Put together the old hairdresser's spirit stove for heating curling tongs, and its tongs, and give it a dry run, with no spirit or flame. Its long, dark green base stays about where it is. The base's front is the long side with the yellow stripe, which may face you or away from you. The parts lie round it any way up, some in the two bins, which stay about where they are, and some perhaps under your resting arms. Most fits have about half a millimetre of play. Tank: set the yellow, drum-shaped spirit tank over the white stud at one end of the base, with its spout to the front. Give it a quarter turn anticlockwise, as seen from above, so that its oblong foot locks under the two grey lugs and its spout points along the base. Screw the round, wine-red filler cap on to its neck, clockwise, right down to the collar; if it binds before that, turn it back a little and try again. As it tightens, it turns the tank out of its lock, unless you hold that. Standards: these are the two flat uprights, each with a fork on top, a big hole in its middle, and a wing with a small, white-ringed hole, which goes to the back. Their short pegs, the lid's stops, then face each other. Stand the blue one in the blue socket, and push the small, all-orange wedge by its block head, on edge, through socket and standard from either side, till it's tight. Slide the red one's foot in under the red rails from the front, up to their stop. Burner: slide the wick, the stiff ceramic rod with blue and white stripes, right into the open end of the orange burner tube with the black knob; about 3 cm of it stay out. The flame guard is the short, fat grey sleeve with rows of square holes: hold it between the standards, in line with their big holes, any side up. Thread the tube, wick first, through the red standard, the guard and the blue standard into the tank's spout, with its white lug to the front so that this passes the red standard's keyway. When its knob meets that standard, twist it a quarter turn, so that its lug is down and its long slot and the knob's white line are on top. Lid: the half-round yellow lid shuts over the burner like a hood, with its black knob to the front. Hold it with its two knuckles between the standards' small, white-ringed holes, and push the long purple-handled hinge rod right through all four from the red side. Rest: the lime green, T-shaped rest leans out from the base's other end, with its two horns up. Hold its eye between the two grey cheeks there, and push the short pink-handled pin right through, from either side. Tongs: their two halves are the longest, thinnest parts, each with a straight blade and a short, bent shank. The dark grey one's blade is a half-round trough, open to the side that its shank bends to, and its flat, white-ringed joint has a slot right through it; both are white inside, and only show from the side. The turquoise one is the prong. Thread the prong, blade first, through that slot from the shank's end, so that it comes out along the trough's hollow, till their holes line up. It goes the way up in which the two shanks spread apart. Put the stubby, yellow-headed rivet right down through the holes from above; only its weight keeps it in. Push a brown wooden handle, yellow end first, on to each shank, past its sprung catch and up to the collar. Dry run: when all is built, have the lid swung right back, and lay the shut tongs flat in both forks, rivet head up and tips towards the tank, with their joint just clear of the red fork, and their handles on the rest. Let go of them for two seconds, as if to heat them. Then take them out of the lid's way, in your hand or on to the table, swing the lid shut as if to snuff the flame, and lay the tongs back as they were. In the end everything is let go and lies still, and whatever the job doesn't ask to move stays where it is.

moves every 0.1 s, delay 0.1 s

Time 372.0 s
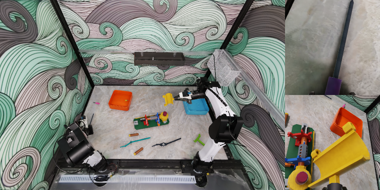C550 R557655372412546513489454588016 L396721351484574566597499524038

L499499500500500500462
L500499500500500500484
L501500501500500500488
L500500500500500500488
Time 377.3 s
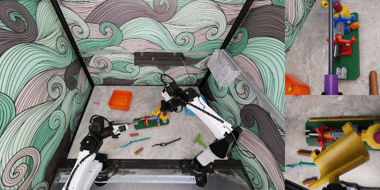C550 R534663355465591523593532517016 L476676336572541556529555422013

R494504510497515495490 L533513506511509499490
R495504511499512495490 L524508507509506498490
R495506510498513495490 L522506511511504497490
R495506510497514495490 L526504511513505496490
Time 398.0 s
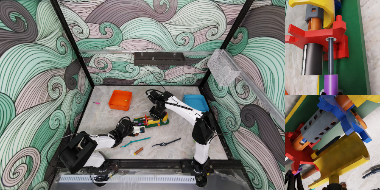C550 R524691352483598496583512445016 L496707351557553563514569429014

L508500502
L508500502
L507500501
L508500501
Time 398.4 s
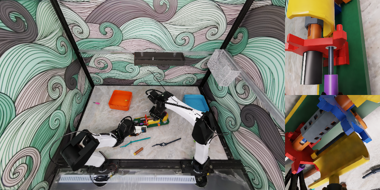C550 R524691352483598496583512445016 L498707352557553563514569429014

L507500501
L508500502
L508500502
L508500501
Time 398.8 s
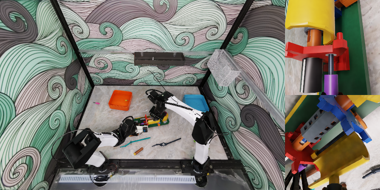C550 R524691352483598496583512445016 L500707352557553563514569429014

L508500501
L508500501
L508500502
L508500502
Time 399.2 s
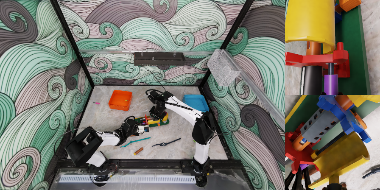C550 R524691352483598496583512445016 L503707352556553563514569429014

L500500500
L500500500
hold
hold
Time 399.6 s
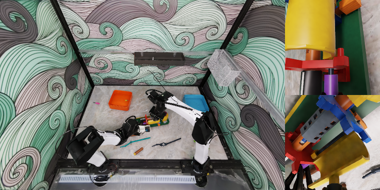C550 R524691352483598496583512445016 L504708353557553563514569429014

L501499501
L504499502
L505498502501499499500
L504499501
L502500500501500500500
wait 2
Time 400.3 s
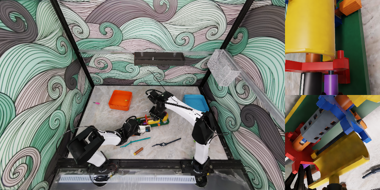C550 R524691352483598496583512445016 L504708353556553564514570430014

hold
hold
R499499500500500500514
R499499500500500500514
R499499500500500500512
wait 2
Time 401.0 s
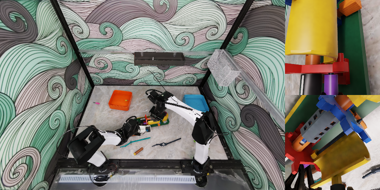C550 R524691352483598496583512445028 L505708353556553564514570430014

hold
R501496501
R502493501
R504483500
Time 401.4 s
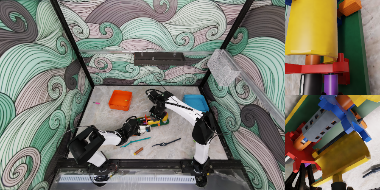C550 R524689352483598497583513445028 L505708353556553564514570430014

R506475499
R507474499
R509478498
R509490497497499498500
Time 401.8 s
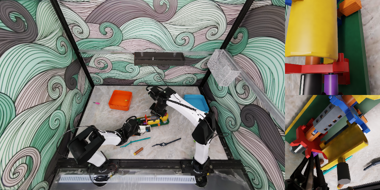C550 R523681353481598499582516445028 L505708353556553564514570430014

R508500496497499497500
R505504498497499498500
R503505499
R502505500
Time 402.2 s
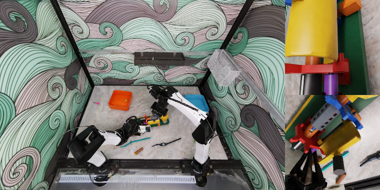C550 R525678352482598498582514445028 L505708353556553564514570430014

R501505501
R501505501
R501505501
R500505500
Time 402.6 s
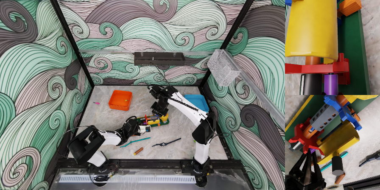C550 R526678352482598498583514446028 L505708353556553564514570430014

R499504499
R499504499
R499504499
R499504499
R499504499
R500502499
